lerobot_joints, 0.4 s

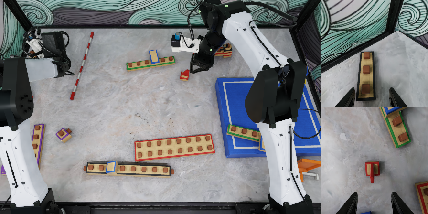R joints 17 147 140 -76 -16 -59, 487 -109 79, 5 30 -95, 97 -23 -2, 51. L joints 6 134 84 9 -38 -29, 557 453 37, 55 65 -52, 78 -63 3, 51. Camera -3 7 717, 45 0 -89, 0 -100 0
{"right_j1.pos": 17.2, "right_j2.pos": 147.0, "right_j3.pos": 139.8, "right_j4.pos": -75.6, "right_j5.pos": -16.2, "right_j6.pos": -58.8, "right_grip.pos": 54, "left_j1.pos": 5.6, "left_j2.pos": 134.5, "left_j3.pos": 84.3, "left_j4.pos": 9.4, "left_j5.pos": -38.1, "left_j6.pos": -28.8, "left_grip.pos": 55}

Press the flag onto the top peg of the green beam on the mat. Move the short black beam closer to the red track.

{"right_j1.pos": 18.4, "right_j2.pos": 148.5, "right_j3.pos": 138.9, "right_j4.pos": -74.2, "right_j5.pos": -13.4, "right_j6.pos": -61.7, "right_grip.pos": 55, "left_j1.pos": 5.7, "left_j2.pos": 134.9, "left_j3.pos": 84.6, "left_j4.pos": 8.4, "left_j5.pos": -41.1, "left_j6.pos": -29.8, "left_grip.pos": 55}
